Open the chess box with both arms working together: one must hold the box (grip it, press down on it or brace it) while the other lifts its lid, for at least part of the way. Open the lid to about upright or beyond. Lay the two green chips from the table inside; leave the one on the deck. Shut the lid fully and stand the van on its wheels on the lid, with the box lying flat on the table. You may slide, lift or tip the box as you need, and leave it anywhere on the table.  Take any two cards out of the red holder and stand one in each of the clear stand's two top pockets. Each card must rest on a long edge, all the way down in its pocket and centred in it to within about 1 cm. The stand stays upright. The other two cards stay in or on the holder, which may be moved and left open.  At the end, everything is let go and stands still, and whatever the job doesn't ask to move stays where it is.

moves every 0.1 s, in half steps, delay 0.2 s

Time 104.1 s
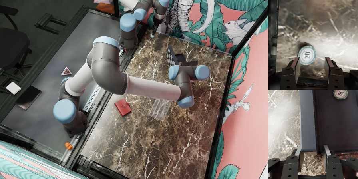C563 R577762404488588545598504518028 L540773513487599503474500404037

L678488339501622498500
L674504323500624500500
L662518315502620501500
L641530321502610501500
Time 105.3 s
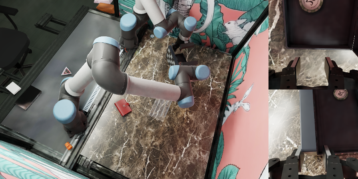C563 R577762404488588545598504518028 L582774470496599513403500475037

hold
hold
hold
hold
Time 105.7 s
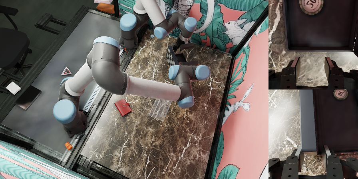C563 R577762404488588545598504518028 L582774469497599513403500476037

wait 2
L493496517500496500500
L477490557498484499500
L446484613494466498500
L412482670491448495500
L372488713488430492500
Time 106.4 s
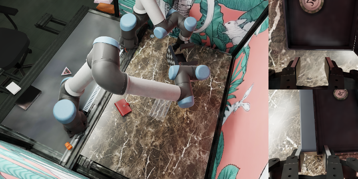C563 R577762404488588545598504518028 L581774471497599513403500474037

L388494676490442494500
L362508682488434492500
L346524673488430492500
L332540667488426492500
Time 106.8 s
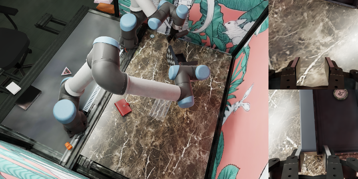C563 R577762404488588545598504518028 L570772492497600508412501453037

L337548644488430492500
L365546608490444494500
L407536570493462496500
L442524539496476499500
